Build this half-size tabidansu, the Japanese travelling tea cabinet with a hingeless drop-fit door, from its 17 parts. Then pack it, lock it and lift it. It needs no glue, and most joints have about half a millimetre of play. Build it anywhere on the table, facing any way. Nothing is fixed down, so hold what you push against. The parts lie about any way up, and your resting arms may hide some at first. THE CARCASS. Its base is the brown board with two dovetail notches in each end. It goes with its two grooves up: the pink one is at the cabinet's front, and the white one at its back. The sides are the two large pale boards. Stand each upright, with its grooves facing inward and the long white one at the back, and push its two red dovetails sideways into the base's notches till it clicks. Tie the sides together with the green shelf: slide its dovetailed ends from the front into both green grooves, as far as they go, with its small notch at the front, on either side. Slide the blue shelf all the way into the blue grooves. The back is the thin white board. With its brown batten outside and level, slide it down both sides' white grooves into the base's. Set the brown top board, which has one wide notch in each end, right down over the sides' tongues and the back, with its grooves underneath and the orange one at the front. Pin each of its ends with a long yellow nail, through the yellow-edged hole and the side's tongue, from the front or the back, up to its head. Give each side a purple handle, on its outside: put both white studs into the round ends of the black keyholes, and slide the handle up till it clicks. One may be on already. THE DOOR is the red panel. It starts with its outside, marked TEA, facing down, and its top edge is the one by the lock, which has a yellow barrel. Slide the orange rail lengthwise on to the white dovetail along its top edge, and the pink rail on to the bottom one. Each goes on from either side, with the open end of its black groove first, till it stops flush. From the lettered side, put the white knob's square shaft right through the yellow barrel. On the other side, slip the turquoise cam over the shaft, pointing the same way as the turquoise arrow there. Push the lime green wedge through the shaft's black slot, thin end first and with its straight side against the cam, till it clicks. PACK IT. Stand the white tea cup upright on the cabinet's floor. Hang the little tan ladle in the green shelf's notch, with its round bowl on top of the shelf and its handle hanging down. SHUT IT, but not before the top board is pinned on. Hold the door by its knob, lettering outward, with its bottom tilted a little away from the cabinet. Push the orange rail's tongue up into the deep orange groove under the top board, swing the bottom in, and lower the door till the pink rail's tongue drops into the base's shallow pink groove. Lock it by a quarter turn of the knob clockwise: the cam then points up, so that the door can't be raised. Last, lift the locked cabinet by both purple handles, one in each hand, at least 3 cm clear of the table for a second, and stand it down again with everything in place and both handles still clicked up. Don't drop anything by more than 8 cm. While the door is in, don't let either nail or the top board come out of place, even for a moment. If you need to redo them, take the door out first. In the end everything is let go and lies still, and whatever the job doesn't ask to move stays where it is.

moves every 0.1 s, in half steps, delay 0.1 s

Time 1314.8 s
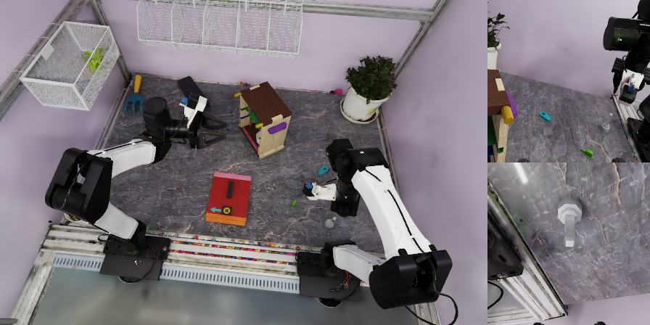C560 R580691314524597490537500593028 L493662366600499496496476403047

L494460515524510483500
L496462517524508483500
L496468517521506486500
L495472511517504490500
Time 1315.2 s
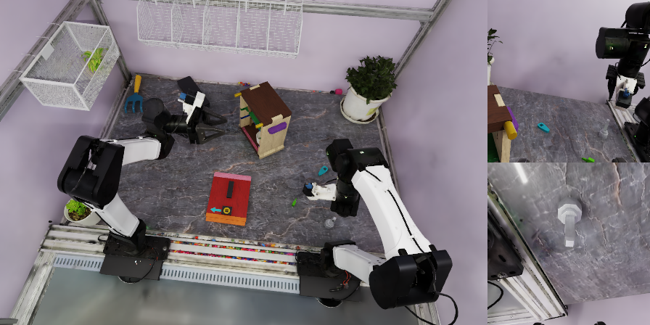C560 R580691314524597490537500593028 L492660368599493490489481402047

L494476505515502492500
L494478503513500494500
L495482507511500495500
L497486506509498495500
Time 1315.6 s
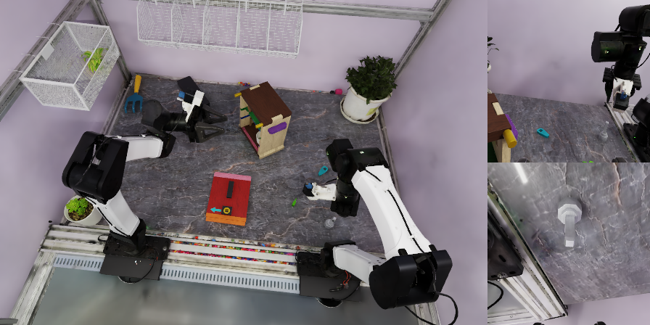C560 R580691314524597490537500593028 L492658368599491488487485402047

L497490506510498497500
L498496504506498497500
L498498504
hold
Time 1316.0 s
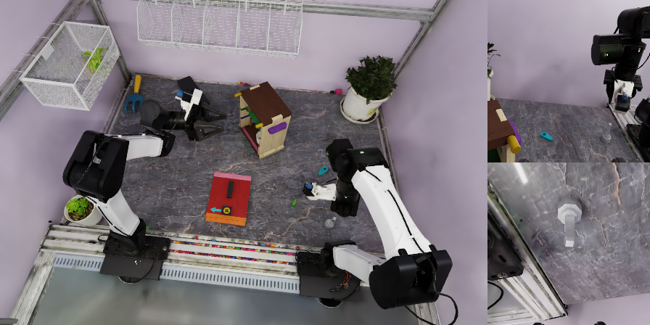C560 R580691314524597490537500593028 L492657368599490488487488402047

hold
hold
hold
R498516502500502500500
R496532504500504500500
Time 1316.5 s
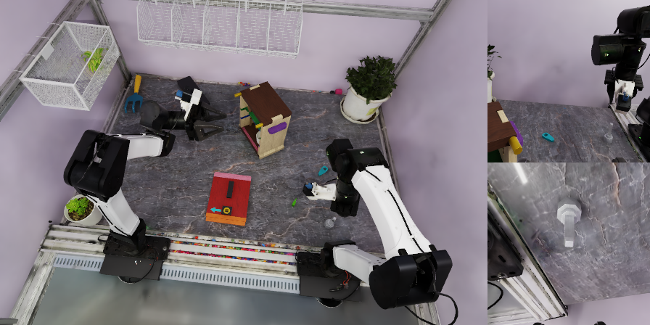C560 R580691314524597490537500593028 L492657369599490488487490401047

R494544505500506500500
R493548507502508502500
R491548511504508502500
R489550511504508502500
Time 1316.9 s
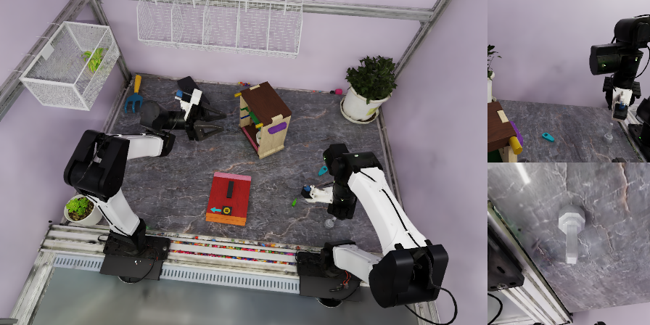C560 R580697314524596488540501591028 L492657369599490488487490401047

R489550513504508502500
R487550513504508502500
R489534513504506502500
R493530509504502502500
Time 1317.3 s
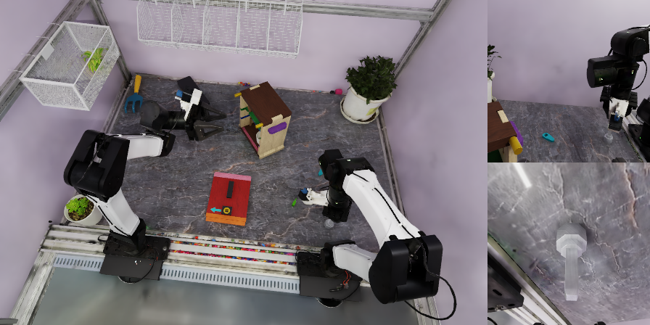C560 R579705314524596487544501590028 L492657369599490488487490401047

R499528506
R500530500
R500520502
R500516504
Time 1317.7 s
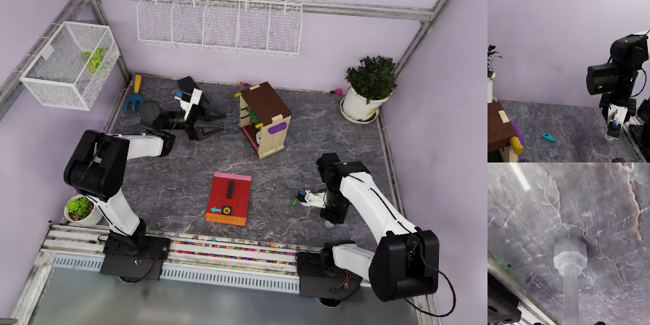C560 R579709315524596488545500589028 L492657369599489489488489401047

R502516504
R504520500
R504520498
R504520500
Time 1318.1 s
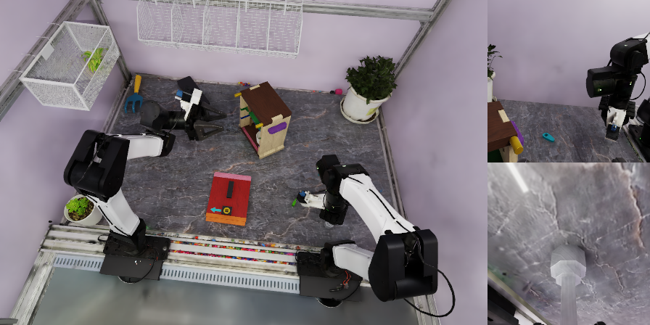C560 R580712315524596489546499589028 L492657369599490489488489401047

R502516500
R502510502
R500506502
hold
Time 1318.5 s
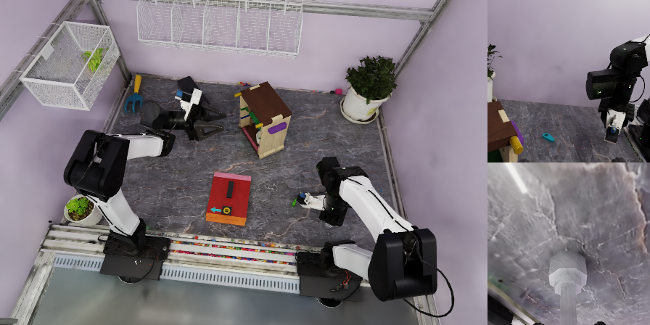C560 R580714315524597489545499589028 L492657369599490489488489401047

hold
hold
R500502496
hold
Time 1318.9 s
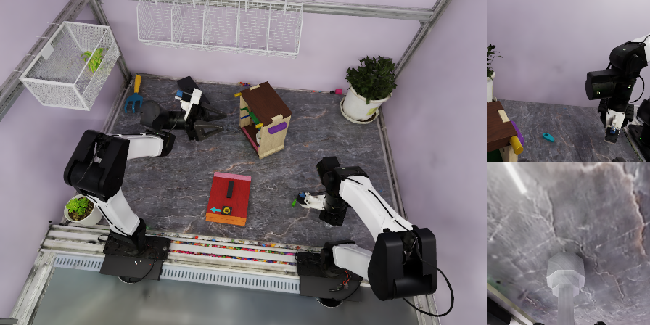C560 R580714315524597489545499589028 L492657369599490489488489401047

hold
R500500498500500502472
R500500498500502502472
R500500500500502500489
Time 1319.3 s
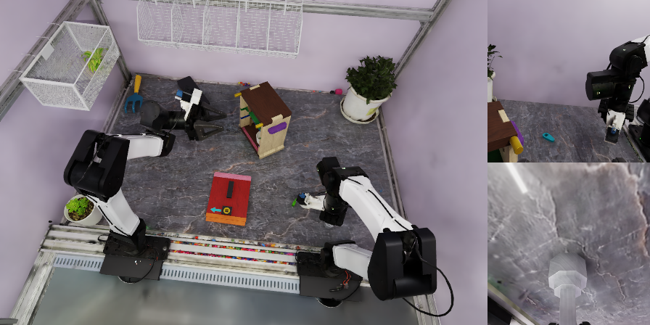C560 R580714315523597489544499590010 L492657369599490489488489401047

R500500500500500500491
R500500500500500500491
R500500500500500500491
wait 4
R488482499499502506491 L522500500
R478464500499502510491 L542498501500498500500
R454460519505502524491 L554494496
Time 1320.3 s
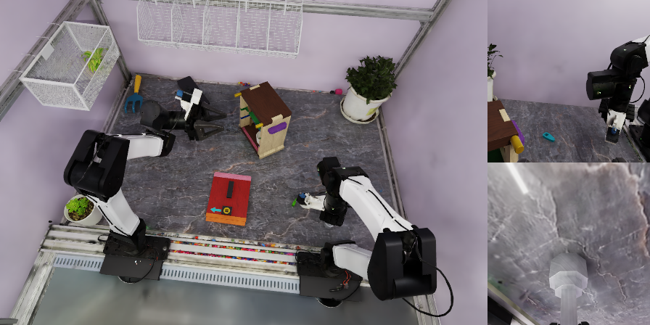C560 R580714315522597489545500589010 L492657369599490489488488401047

R438464539510504531491 L559490487502502500500
R444476537509502529491 L541488487
R438478541510502533491 L523486491506502499500
R431474550512500537491 L509486495506500497500
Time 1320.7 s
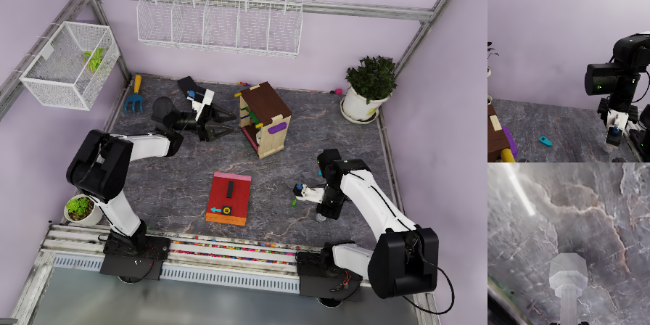C560 R573710319510599492546503589010 L500658369599490489488486402047

R435472552514500533491 L505484493508500497500
R432466560514500537491 L505484491508502497500
R429462562515500541491 L505486489508502497500
R436462560514500537491 L505486489508502497500
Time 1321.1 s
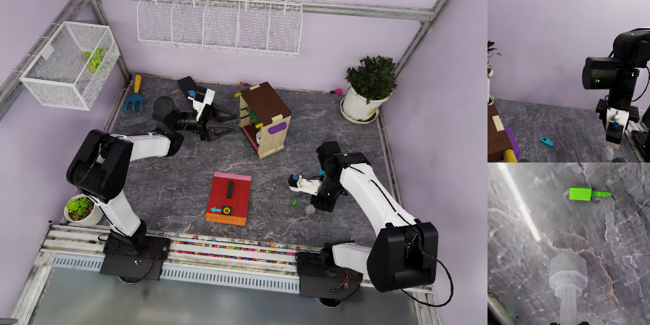C560 R565707325494600496545506589010 L500658369599490490488486402047

R434456562516500538491 L505488491506502497500
R433452562517500540491 L501488494
R438456557514500537491 L500488496
R436450560515500541491 L498492496
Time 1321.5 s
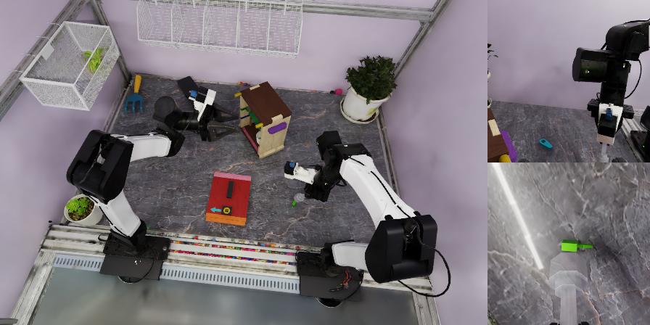C560 R557702333478597501544509589010 L501657368599490489487487402047

R434444562515498543491 L500496498
R440446557514498539491
R438438559517498540491
R436434560517496542491
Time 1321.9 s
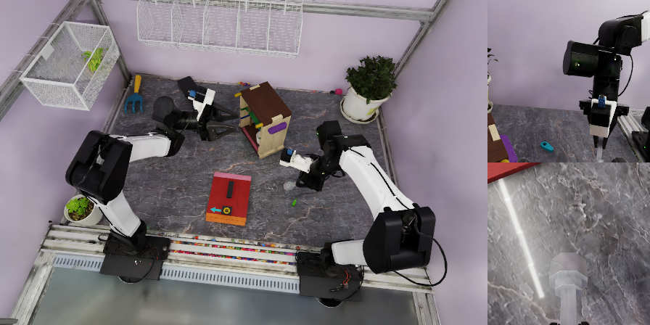C560 R549696340462592505541512590010 L501656368599489488487489401047

R444438553516496538491
R442430555517496542491
R440424555517494544491
R447430550515496541491
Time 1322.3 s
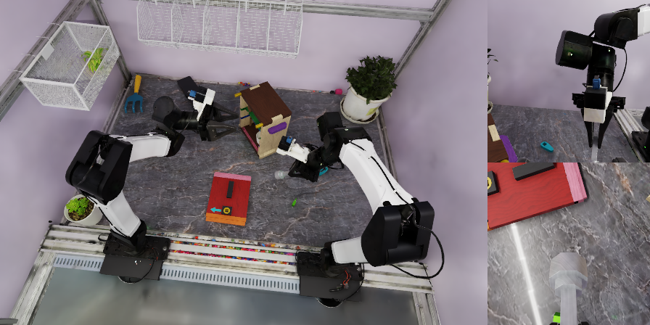C560 R542689346448585509537514592010 L501656368599489488487489401047

R445424550515494543491
R445418548517492544491
R451424544515492541491
R451416544517490542491
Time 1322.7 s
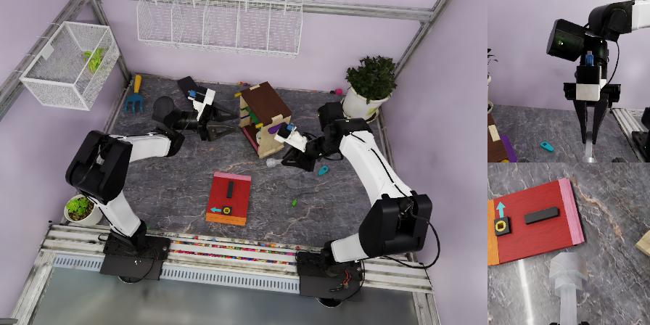C560 R536681352434574511532515593010 L501656368599489488487489401047

R451410544517488546491
R458418539517490540491
R460414535517488540491
R461416531515488541491
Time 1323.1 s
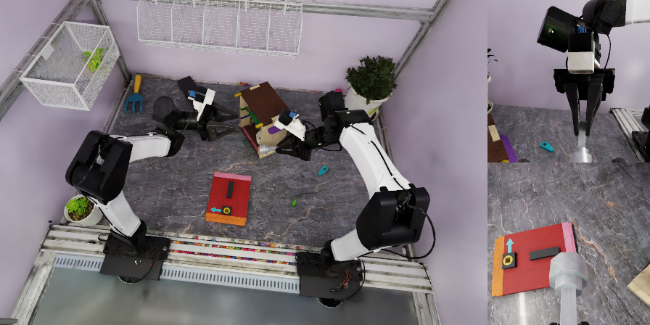C560 R530672357422562512527515595010 L501656368599489488487489401047

R463416530517488540491
R469422528514488537491
R474430523514490531491
R478436521513490527491
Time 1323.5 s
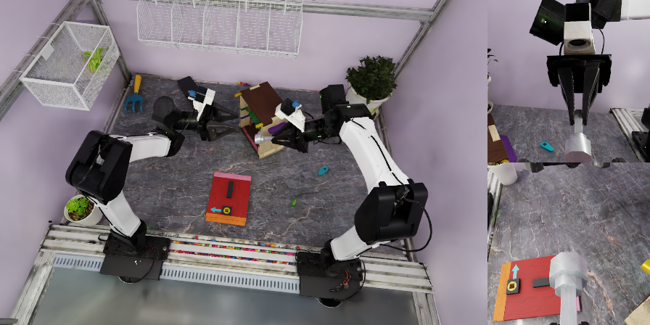C560 R526664360414550511520514597010 L501656368599489488487489401047

R484444516511492523491
R485452514508494521491
R488456515508494519491
R488458515508494517491
